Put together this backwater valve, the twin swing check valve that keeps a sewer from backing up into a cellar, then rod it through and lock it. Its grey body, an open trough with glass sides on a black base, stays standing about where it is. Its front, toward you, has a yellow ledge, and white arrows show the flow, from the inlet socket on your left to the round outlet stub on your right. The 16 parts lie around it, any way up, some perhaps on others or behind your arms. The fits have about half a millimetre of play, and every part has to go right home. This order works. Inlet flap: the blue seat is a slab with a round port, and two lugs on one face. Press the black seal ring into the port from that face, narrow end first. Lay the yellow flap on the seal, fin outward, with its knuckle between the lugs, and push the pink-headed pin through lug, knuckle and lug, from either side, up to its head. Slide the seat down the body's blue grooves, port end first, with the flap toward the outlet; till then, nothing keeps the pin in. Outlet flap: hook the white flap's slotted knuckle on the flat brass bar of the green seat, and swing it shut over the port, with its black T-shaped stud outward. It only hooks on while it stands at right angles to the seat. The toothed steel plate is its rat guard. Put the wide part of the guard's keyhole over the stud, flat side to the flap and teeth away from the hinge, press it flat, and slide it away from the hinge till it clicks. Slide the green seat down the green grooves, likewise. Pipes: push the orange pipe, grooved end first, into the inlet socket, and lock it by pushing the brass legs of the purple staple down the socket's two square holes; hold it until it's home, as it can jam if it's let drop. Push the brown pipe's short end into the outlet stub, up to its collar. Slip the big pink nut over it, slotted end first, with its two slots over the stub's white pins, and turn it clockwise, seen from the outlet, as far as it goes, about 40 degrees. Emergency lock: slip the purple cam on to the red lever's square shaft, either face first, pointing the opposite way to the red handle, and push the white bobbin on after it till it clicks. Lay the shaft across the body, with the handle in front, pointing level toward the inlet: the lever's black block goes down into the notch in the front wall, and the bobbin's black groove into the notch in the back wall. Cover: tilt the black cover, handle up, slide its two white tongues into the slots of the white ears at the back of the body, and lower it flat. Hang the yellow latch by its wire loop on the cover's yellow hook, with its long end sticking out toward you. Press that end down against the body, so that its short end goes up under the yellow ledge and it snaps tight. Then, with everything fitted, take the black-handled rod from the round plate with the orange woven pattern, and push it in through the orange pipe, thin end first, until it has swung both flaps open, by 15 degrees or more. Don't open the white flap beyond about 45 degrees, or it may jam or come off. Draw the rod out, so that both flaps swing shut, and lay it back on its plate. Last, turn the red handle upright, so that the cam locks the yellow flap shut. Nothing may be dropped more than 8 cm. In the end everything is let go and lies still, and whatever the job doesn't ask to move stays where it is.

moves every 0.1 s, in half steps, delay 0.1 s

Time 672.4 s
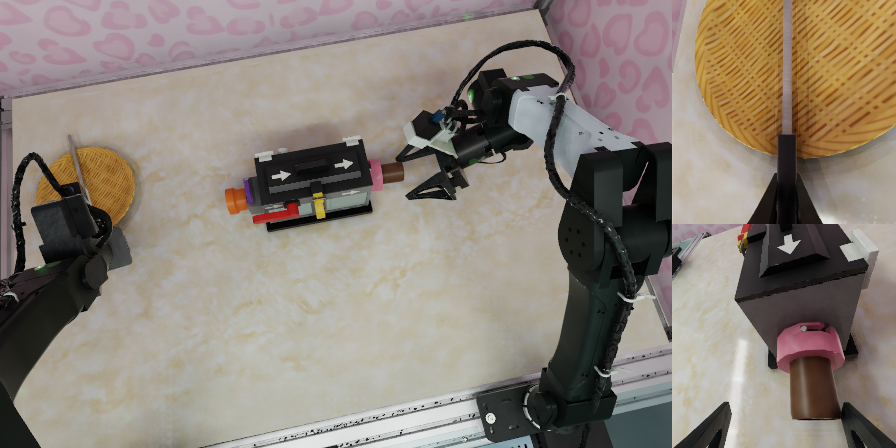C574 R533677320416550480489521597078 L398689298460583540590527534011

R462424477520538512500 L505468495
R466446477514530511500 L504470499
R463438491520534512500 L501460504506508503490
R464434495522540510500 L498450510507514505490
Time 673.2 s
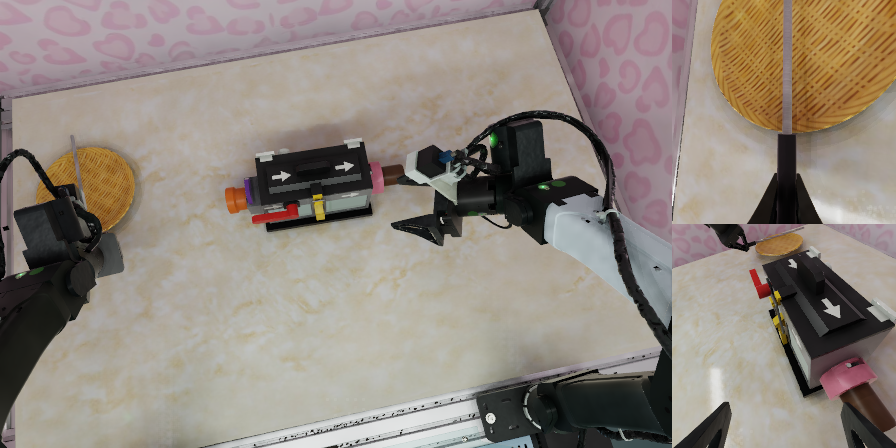C574 R527664304413549512520513597078 L398684294463584540592529526011

R474442499522542510500 L502472523517536509491
R472442507524550511500 L500464533521544510490
R471458493522556510500 L501466527522550512491
R466456496526560513500 L503464529522554512491
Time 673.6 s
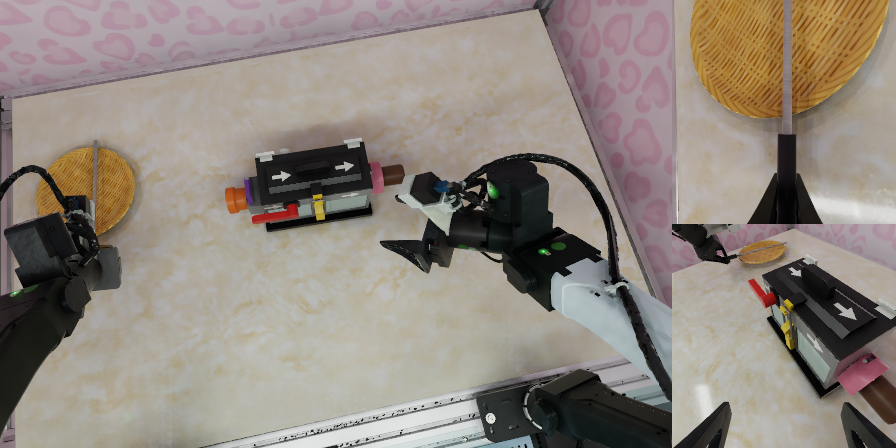C574 R523662296417548528537509593078 L399685291469584544595530509011

R470462519530566516500 L504464531524556515491
R472472529529570518500 L506464536524558515491
R474480542531572520500 L504464533524560515491
R475482548532574522500 L506464534524560515491
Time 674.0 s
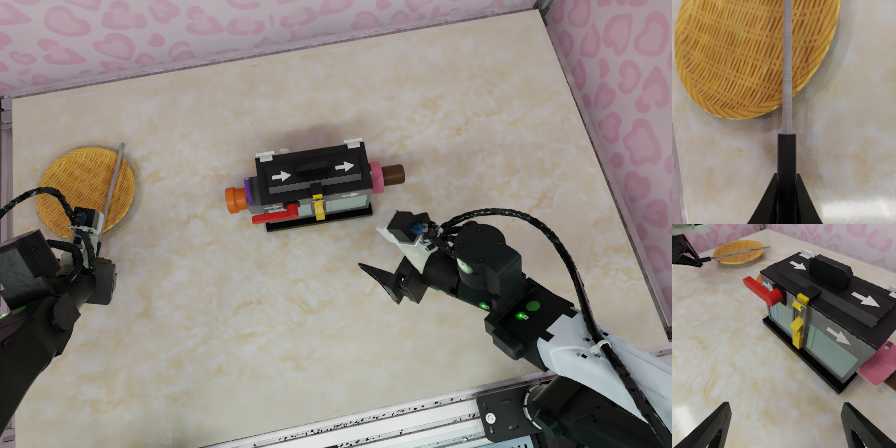C574 R517665289427548548556502583078 L399686289479583552594532487011

R476492554532576524500 L506464532526560515491
R474492554536576527500 L508464532526562515490
R471490556537576531500 L509466530526562515490
R472486554538574536500 L511466530524562515491
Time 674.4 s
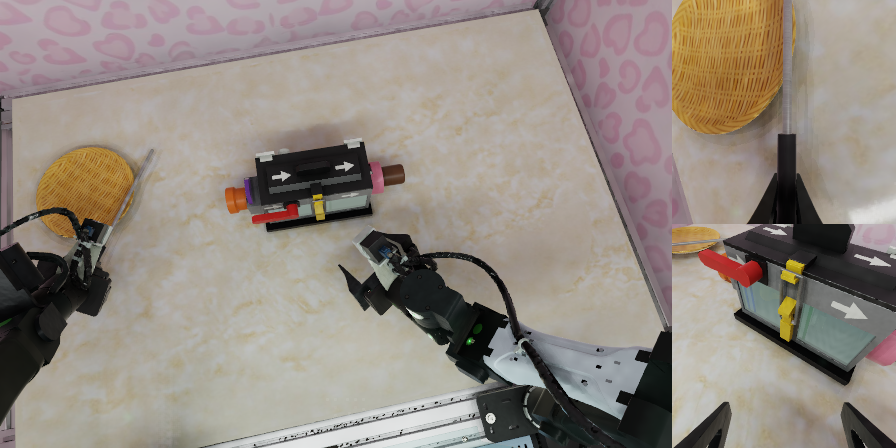C574 R512679290445548568575493566078 L400686288491581558587535465011

R476452552535558539500 L511468530522546510491
R472442550537554543500 L511472527521544510491
R474446542533550541500 L510476524519540508490
R470468531528546536500 L508478524517538507491
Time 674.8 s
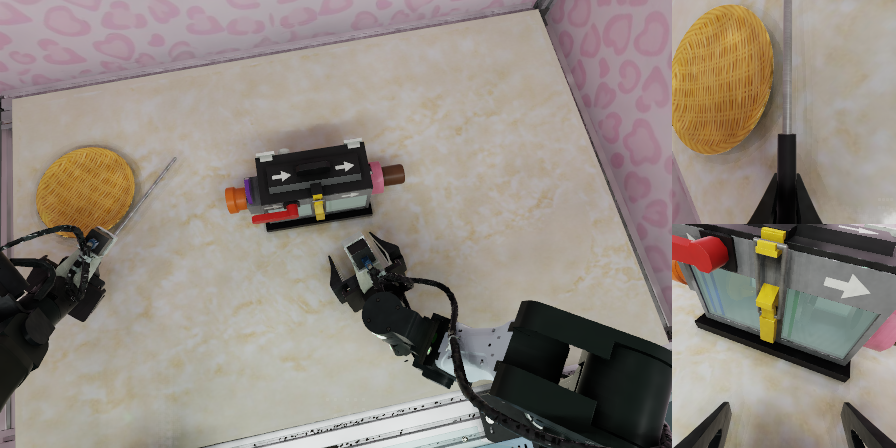C574 R510684293460540583587488548078 L400685288500578562577540450011

R482470521521536530500 L508480524515530505491
R488468520519534528500 L508482524513530505491
R488470518517530528500 L505480525513530505490
R485478514518528524500 L502478525513528505491
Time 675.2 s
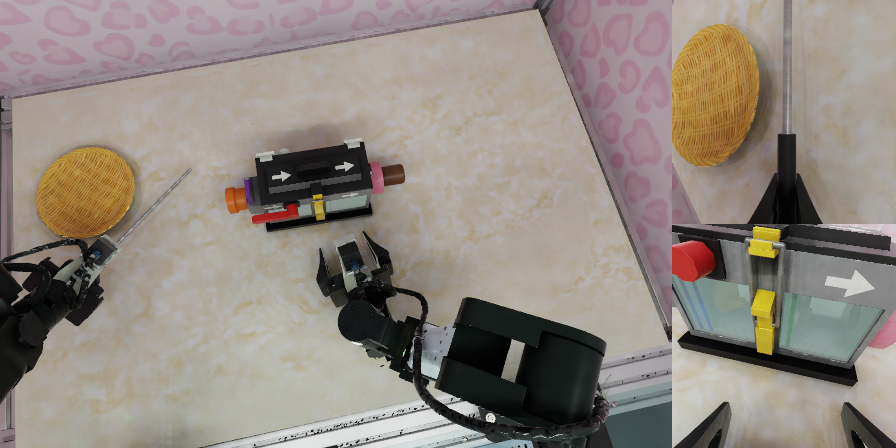C574 R506686296472531591594490533078 L402685287507577563568543440011

R488482510514524521500 L501478527514526503491
R488480508514524521500 L503480525514524503491
R490476508514520523500 L503480525514520503491
R491476506512516521500 L504480523514530503490
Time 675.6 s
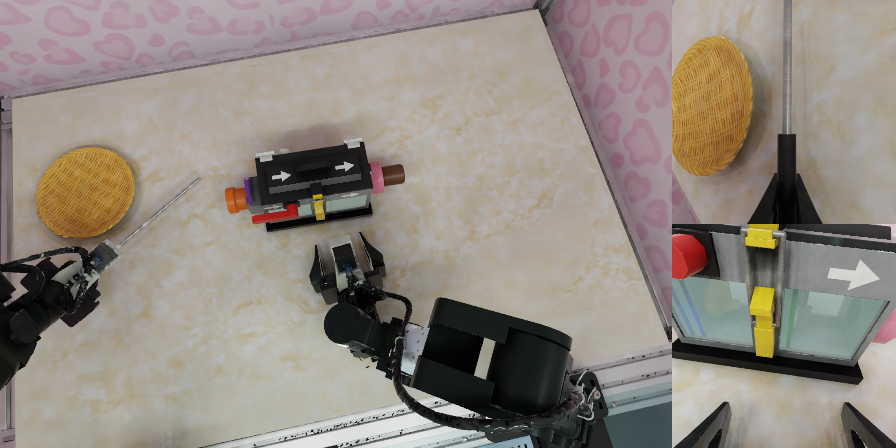C574 R505688297478528594596491525078 L402685287512577563561544434011

R495476505511512518500 L502480521515542505490
R495470505511510518500 L503482519515550507491
R491470504511510518500 L507484516515556507491
R491470504509508518500 L514486515513544505491
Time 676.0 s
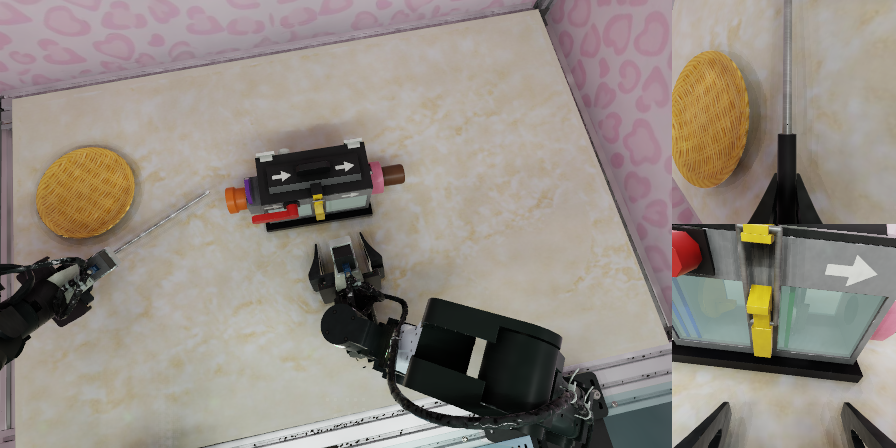C574 R505689297480527594597491523078 L401685286519576562550546427011

R491472502509508518500 L514486515512530500491
R493476503507506516500 L514486515511518498491
R496482501506506511500 L509484518511510496490
R498490502505504507500 L504482521511508496490
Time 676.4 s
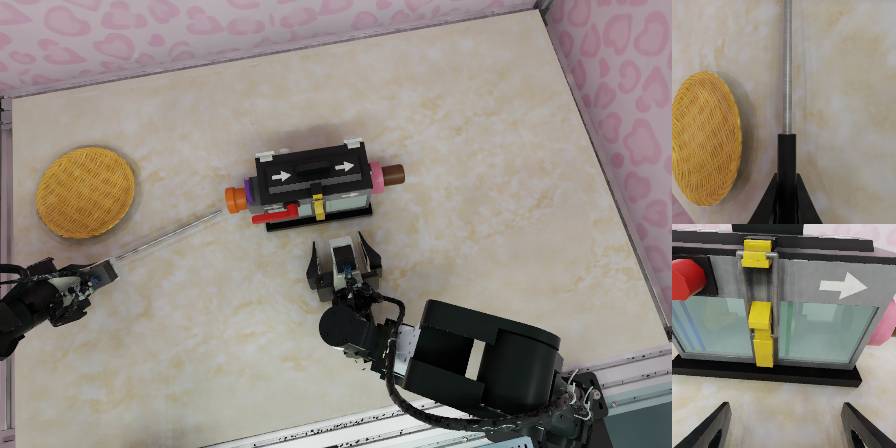C574 R504686298482523596598495520078 L402685285526577559536549420011

R498494500 L504482523511506496490
L503486519509504498490
L502490513507502497490
L501494508
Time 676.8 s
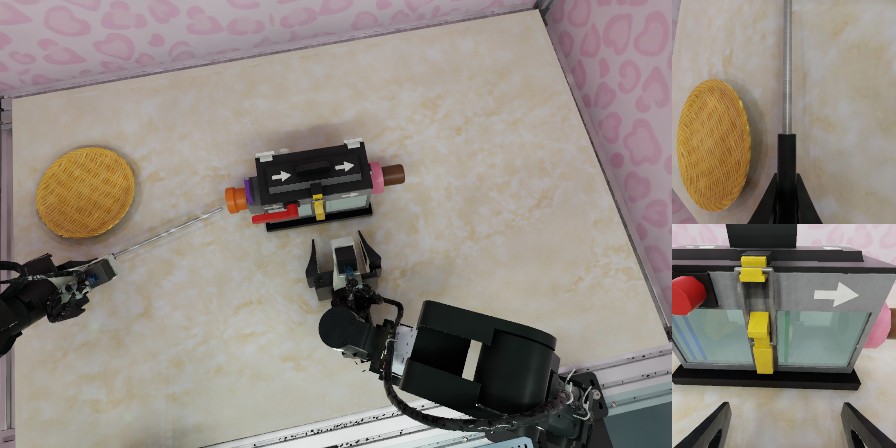C574 R504685298483520596598498518078 L402683287529574560535551421011

L499496506
L497498506
L497498504
hold
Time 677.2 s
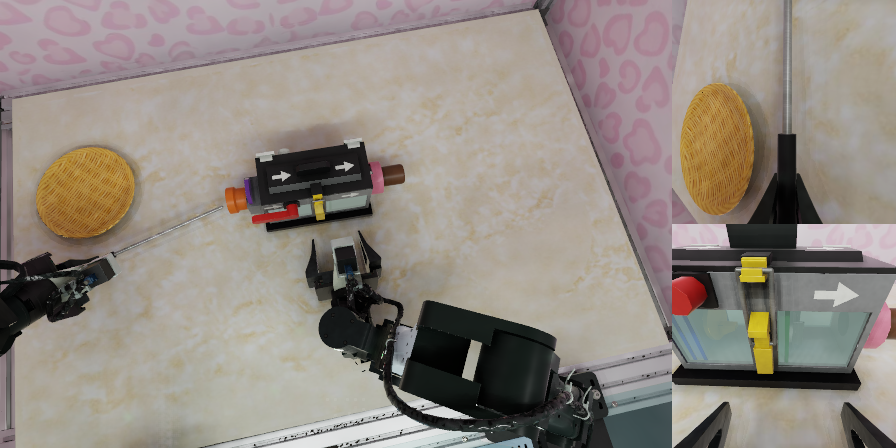C574 R504685298483520596598498518078 L403683288530573561535551422011

hold
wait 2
L509502506
L516502511500502500491
L522502512
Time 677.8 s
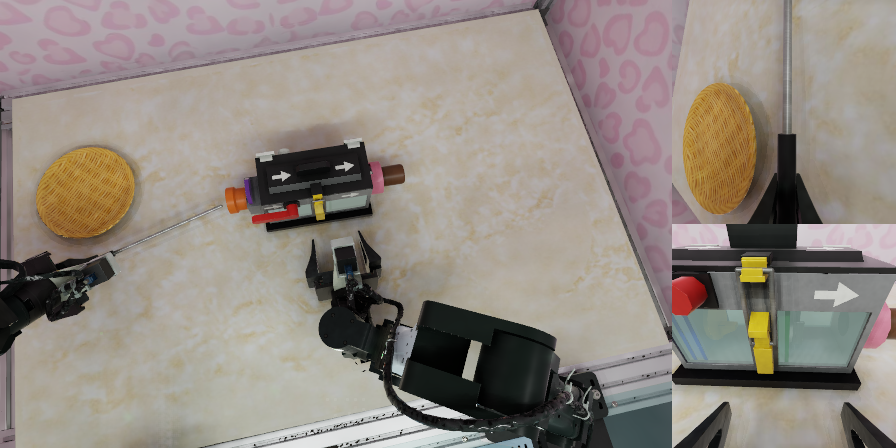C574 R504685298483520596598498518078 L402683288530573562535552422011

L526504513498502498491
L525504519498504498490
L524506523496506497490
L523504529498508500491
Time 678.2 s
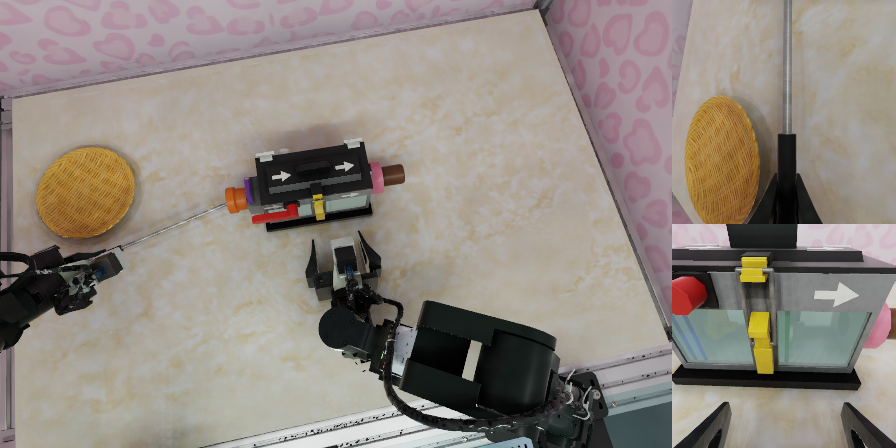C574 R504685298483520596598498518078 L406683291532572562533553422011

L523502529498508500491
L527502527496508499491
L529504528496510499490
L534506527496510499491
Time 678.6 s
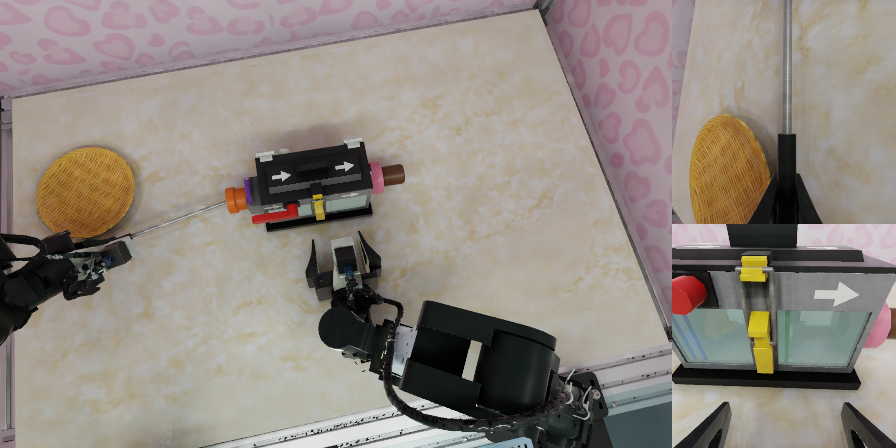C574 R504685298483521596598498518078 L410682297535571561528554421011

L536508523494510499491
L539508519494510499491
L539506521494510499491
L539506519494510499491
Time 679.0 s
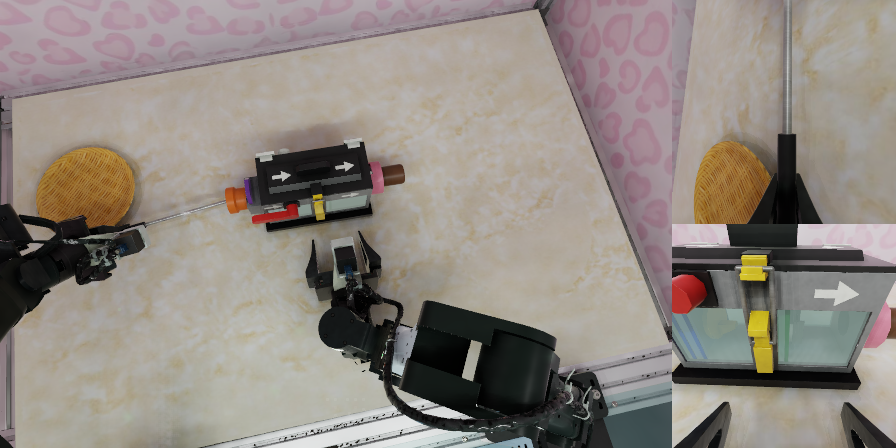C574 R504685298483521596598498518078 L415682302539571559522554419011

L539506519492510499490
L541508518492510499491
L542508516492510499491
L545508508492506499491
